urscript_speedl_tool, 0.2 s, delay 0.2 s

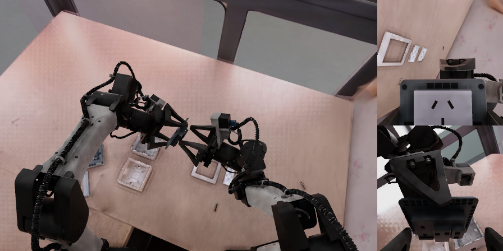R 15 643 299, -89 -4 46, 39 47 79, 79. L -20 641 307, 87 48 -7, 48 -83 27, 81. Camera 839, 2 89 46, 100 -2 0

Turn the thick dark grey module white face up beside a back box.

speedl(in_tool([-0.023, 0.114, -0.248, -1.18, -0.05, -0.13]), a=5) # right
rq_move(40) # right
speedl(in_tool([-0.015, -0.123, 0.017, 0.93, 0.38, 0.65]), a=5) # left
rq_move(72) # left
